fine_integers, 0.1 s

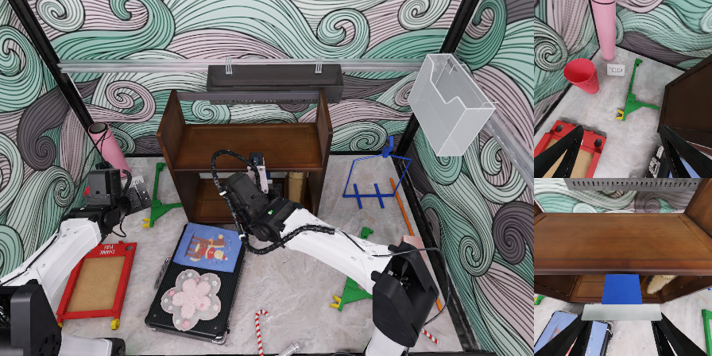R 373 -29 259, 87 -1 -50, -1 -100 0, 72. L 396 343 186, 71 21 -67, 36 -93 9, 99. Camera -127 -54 880, 65 0 -76, -1 -100 -1
37279,-2910,25855,27187,-76,15682,7180,39591,34263,18584,-27500,-5747,-12475,9853

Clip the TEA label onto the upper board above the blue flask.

37294,-2937,25832,27174,-85,15672,3098,42828,41265,16683,-24694,-8823,-12186,9875
